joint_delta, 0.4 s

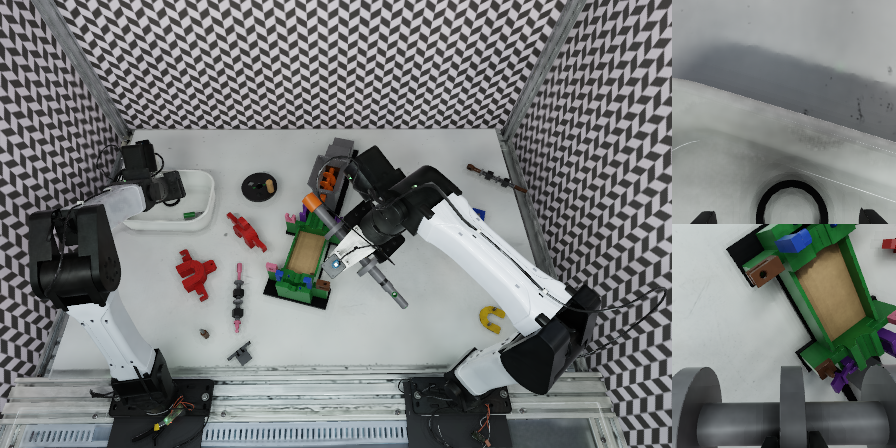R joints 39 84 87 -72 -6 -96, 239 -90 220, 19 30 -94, 66 66 34, 10. L joints 8 111 70 -7 -7 -6, 493 391 62, 64 20 -74, 29 -96 -1, 64. Camera -119 -39 880, 52 -1 -85, -1 -100 1

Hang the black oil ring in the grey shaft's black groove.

R500500500500500500490 L503551544452515494501
